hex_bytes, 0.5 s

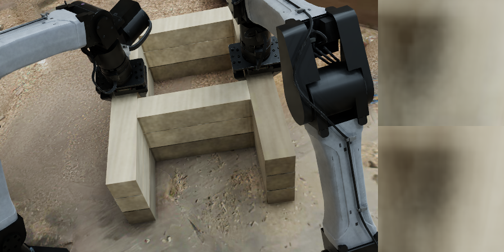R 37 648 664, -2 98 21, 100 0 7, 53. L -244 648 652, -2 98 21, 100 1 7, 55. Camera 754, -13 76 64, 99 17 0

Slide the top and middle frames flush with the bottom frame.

7EA7FC7FB7E67CA80C93B7F281A80C8097FD815940
